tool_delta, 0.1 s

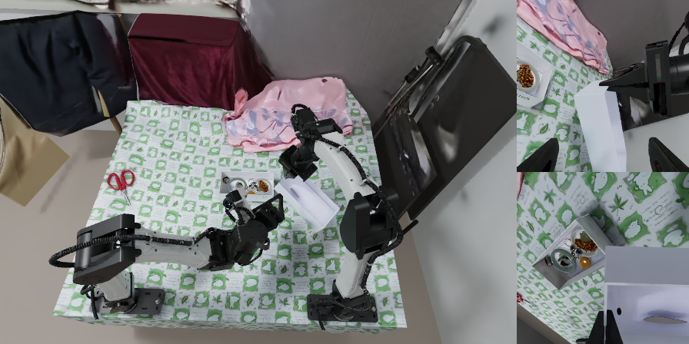R 110 766 497, -29 95 9, 70 27 -66, 2. L 55 746 389, 43 21 88, 53 -85 -6, 76. Camera 932, 2 83 55, 100 -3 0

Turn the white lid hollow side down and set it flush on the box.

R476463478511491489498 L500500500500500500499
